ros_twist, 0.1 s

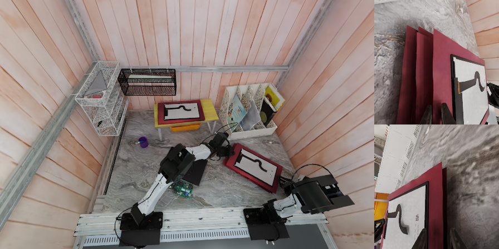R 172 -446 41, 88 9 -46, -36 -49 -79, 26. L 335 -211 51, 9 -83 -56, -38 -54 75, 11. Camera -104 103 896, 62 -4 -78, -4 -100 2

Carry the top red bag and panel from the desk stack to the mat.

right_twist: {linear: {x: 0.000, y: 0.000, z: 0.000}, angular: {x: 0.00, y: 0.00, z: 0.00}}
right_gripper: {position: 0.026}
left_twist: {linear: {x: -0.005, y: -0.006, z: 0.004}, angular: {x: 0.00, y: 0.00, z: 0.00}}
left_gripper: {position: 0.008}
